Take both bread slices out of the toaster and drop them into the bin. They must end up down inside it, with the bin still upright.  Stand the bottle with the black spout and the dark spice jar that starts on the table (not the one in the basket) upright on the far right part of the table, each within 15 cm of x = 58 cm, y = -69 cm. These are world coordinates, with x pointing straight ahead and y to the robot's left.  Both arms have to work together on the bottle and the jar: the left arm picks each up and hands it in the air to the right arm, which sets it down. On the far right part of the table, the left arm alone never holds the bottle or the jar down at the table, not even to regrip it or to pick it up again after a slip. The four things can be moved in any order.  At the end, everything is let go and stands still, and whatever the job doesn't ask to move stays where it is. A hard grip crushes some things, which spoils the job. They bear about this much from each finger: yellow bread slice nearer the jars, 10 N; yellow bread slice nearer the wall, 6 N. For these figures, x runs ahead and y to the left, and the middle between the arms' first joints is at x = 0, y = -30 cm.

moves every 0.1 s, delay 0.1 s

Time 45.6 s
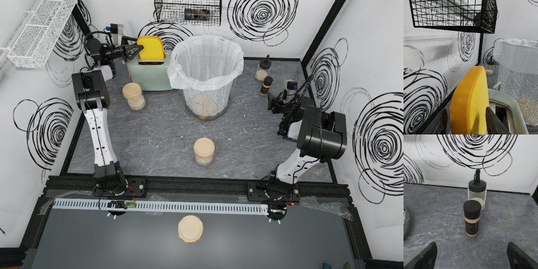C562 R584683400485522596599501515079 L435660450594493532532494405044

L501499502502499500495
L502500501502499500495
L502500501501499500495
L502500501501499500495
L502500501501499499495
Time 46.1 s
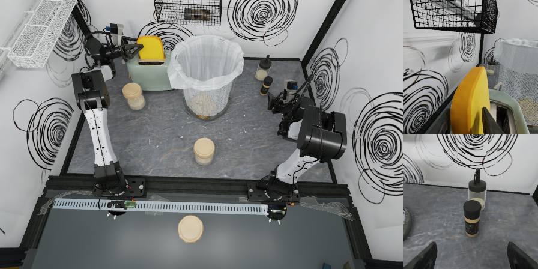C562 R584683400485522596599501515079 L435660450594493533533495406036

L502500501501499499495
L502500501501499499495
L502500501501499500495
L502501501501499499495
L502501501500499499495
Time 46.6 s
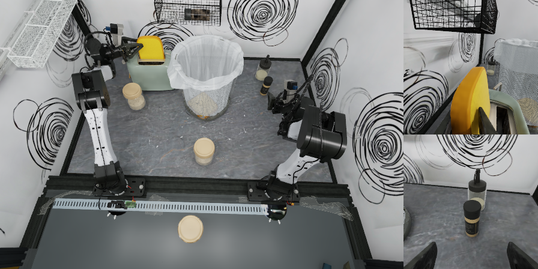C562 R584683400485522596599501515079 L435660450594493533533495406027

L502500501500499499495
L502501501500499499495
L502501501500499499495
L502501501500499499495
L502501501500499499495
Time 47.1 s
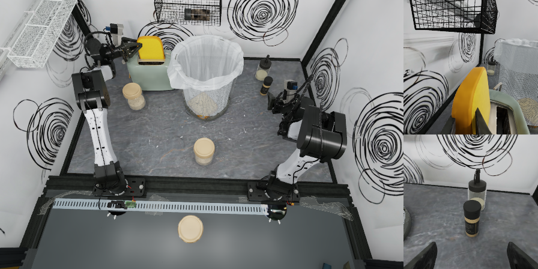C562 R584683400485522596599501515079 L435660450594493533533495406018

L502501501500499499495
L502501501500499500495
L502501501
hold
L502499500
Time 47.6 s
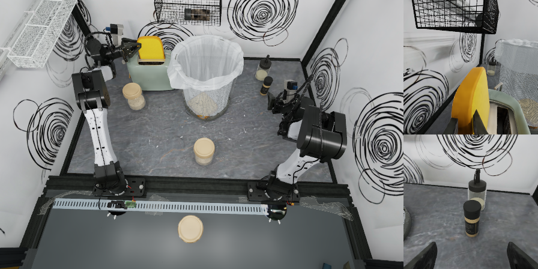C562 R584683400485522596599501515079 L435660450594492534533494406014

L501488499501500500509
L500477497
L500466495
L499456494
L497447491
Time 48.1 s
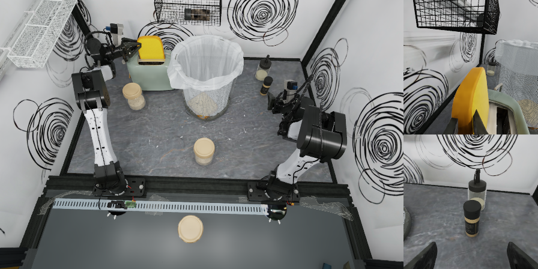C562 R584683400485522596599501515079 L435660450594493534533492406014

L496442489504500501500
L491442477504498501500
L487444465504496500500
L493437455505494499500
L500428452507492498500
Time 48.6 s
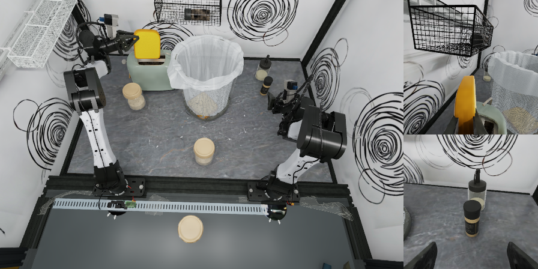C562 R584683400485522596599501515079 L434646444593492535535491407014

L515417457509492498500
L527412462510493498500
L538417469508494498500
L547429473505496498500
L555448476501497498500
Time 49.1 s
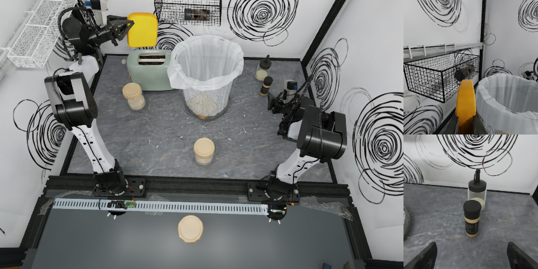C562 R584683400485522596599501515079 L442616427590486541541499409014

L558461477498496499500
L563475476496496500500
L566482474496497501500
L567490473497497502500
L566496473498497502500
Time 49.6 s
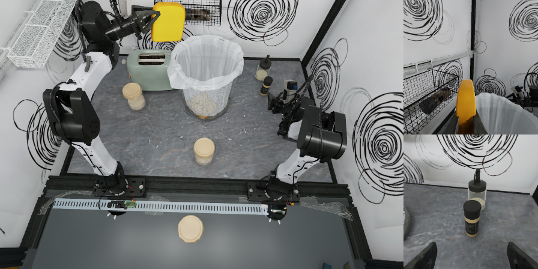C562 R584683400485522596599501515079 L470603415591486540540497408014

L564504475498496503500
L562507475498496503500
L553509478499496503500
L544510481501496503500
L522502488503496501500
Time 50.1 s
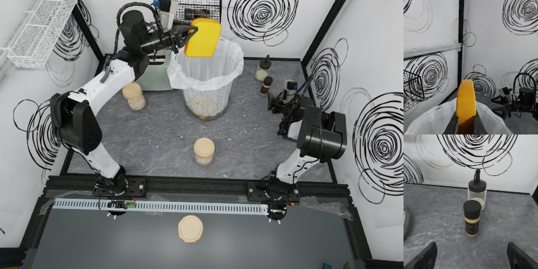C562 R584683400485522596599501515079 L499609403592493539538492408014

L505493494504496500500
L495486497505497499500
L493483497505498498500
L494482495505500498500
L494481494505501498500
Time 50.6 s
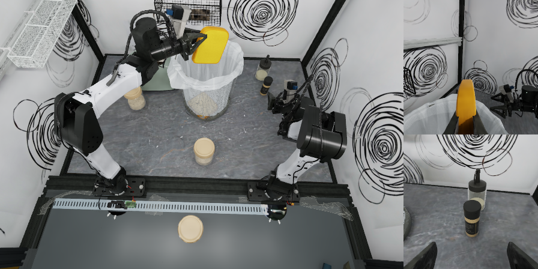C562 R584683400485522596599501515080 L504613402591496542542492409014

L495481493506501498500
L495481493506501498500
L495481493506501498500
L495481493506501498500
L495481493505501497500
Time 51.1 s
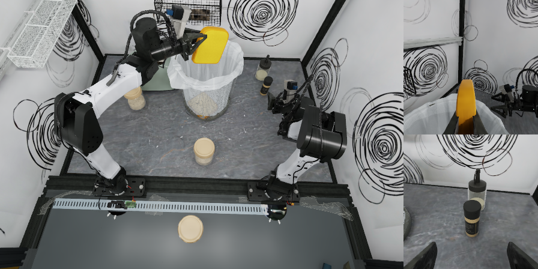C562 R584683400485522596599501515080 L504613402591497542542492410014

L495481493505501497500
L495481493505501497500
L495481493505501497500
L495481493505501497500
L495481493505501497500
L495481493505501498500
L496484495505501498500
L497489497503501498500
L498494500
L499496500
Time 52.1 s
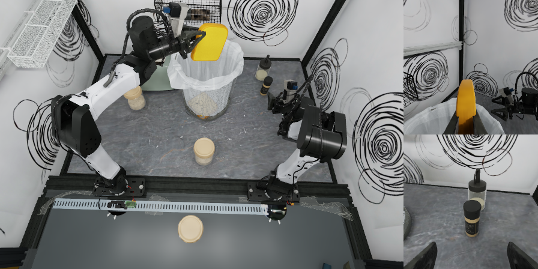C562 R584683400485522596599501515080 L503610401590494543542495410014

L499496500
L499497500
L499497500
L499497500
L499497500501501500535
L499497500501501500535
L500497500501501500520
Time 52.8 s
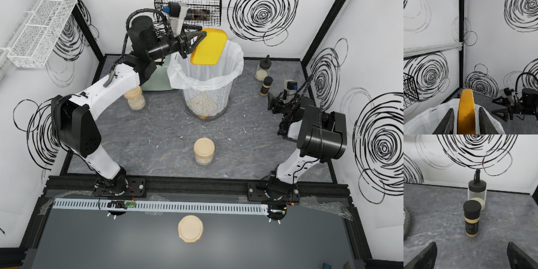C562 R584683400485522596599501515080 L503609401590493543542495410039

L500497499
L500497499
L500498499
L500498499
L500498500
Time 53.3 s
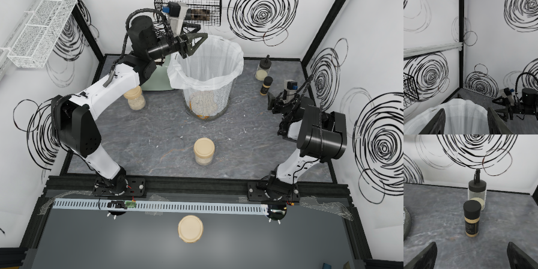C562 R584683400485522596599501515080 L503609401590493542542495409049

L491496488
L482495476
L474493465
L472491461
L473494461
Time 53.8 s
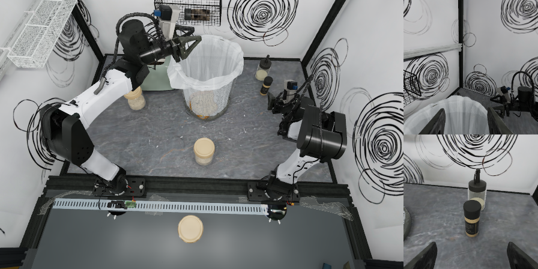C562 R584683400485522596599501515080 L497607394590491543543497410049

L475502464497502501500
L485509479495502502500
L495513492494502502500
L502515502494502502500
L503518506493501503500
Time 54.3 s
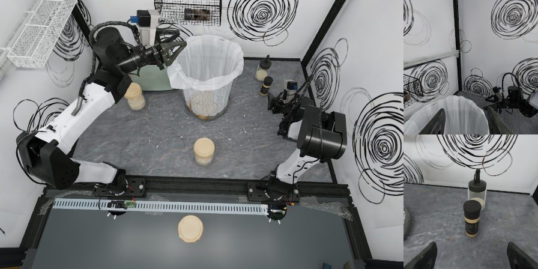C562 R584683400485522596599501515080 L487601382590488542542501409049

L503517506493501502500
L503516506494501502500
L503515506494501502500
L503515506494501502500
L503514506494500502500
L503514506494500502500
L503514506494500502500
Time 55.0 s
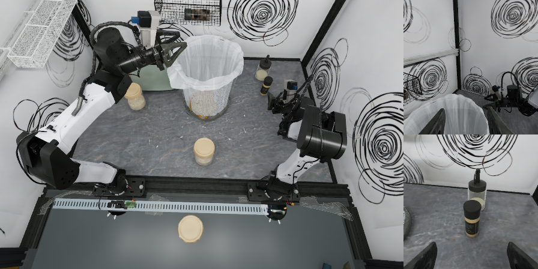C562 R584683400485522596599501515080 L488602382590489542542499409049

L503514505495501502500
L503513505495501502500
L503513505495501502500
L503513505495501502500
L503513506495500502500
L503513506495500502500
L503513506495500502500
L503513505495501502500
L503513505495501502500
L503512505496501502500
L502511505496500501500
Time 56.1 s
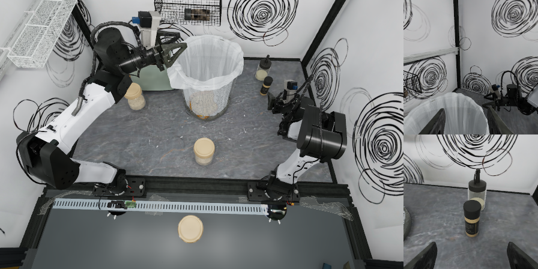C562 R584683400485522596599501515080 L488603382590490542542499409049

L502511505496500501500
L502511505496500501500
L503510505496501501500
L503510505496501501500
L502510505496501501500
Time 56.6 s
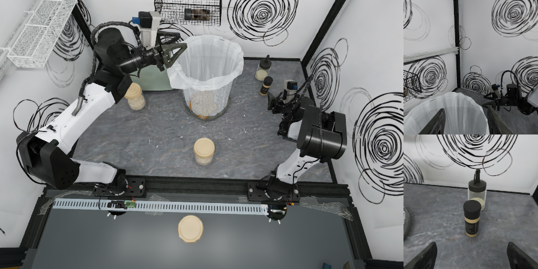C562 R584683400485522596599501515080 L488603382590490542542498409049

L502510505497500501500
L502509505497500501500
L502509505497500501500
L502509504497501501500
L502509504497501501500
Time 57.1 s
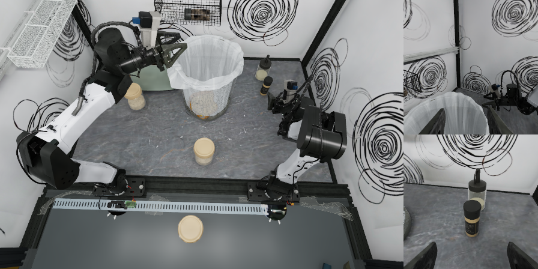C562 R584683400485522596599501515080 L488603382590490542542498409049

L502509505497500501500
L502509505497500501500
L502509505497500501500
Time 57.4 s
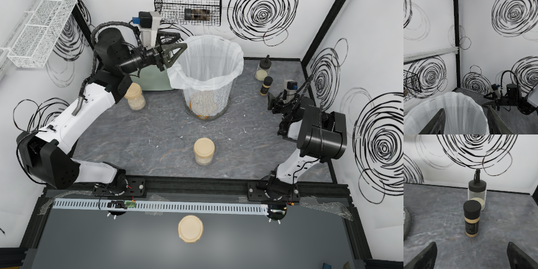C562 R584683400485522596599501515080 L488603382590490542542498409049

L502509505497501501500
L502509505497501501500
done
